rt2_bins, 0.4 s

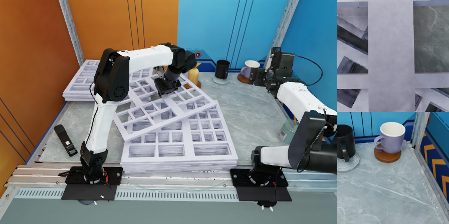R 334 -369 242, 89 -23 -39, -23 -97 4, 93. L 336 60 144, 38 26 -89, 52 -85 -3, 32. Camera -385 33 676, 74 0 -67, 1 -100 1

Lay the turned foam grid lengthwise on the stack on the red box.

0 128 128 128 128 128 128 0 161 156 128 128 127 109 255
